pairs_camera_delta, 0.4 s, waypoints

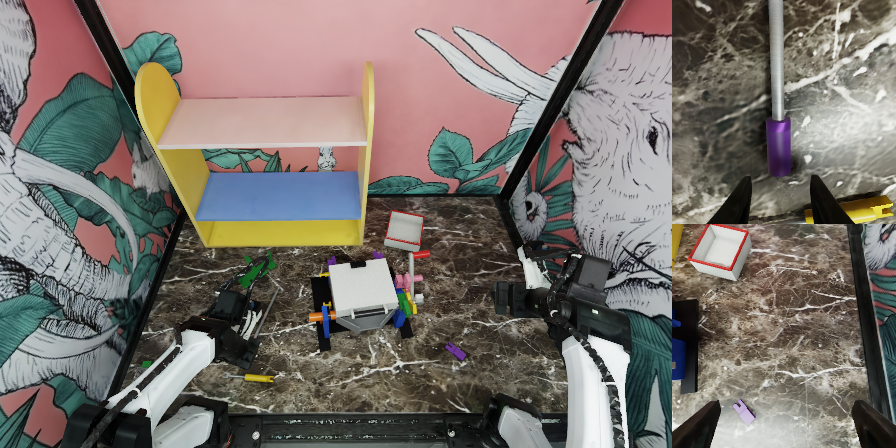R 391 148 729, 0 0 100, 100 -1 0, 92. L -228 325 837, 6 50 87, 95 23 -19, 40. Camera 878, 0 -64 -77

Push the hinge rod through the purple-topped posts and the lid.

R: rotation rx=+0.0 ry=+0.0 rz=+0.1 grip=+1 | L: position x=+4 y=-5 z=+16 rotation rx=+3.6 ry=+0.2 rz=-0.2 grip=+1
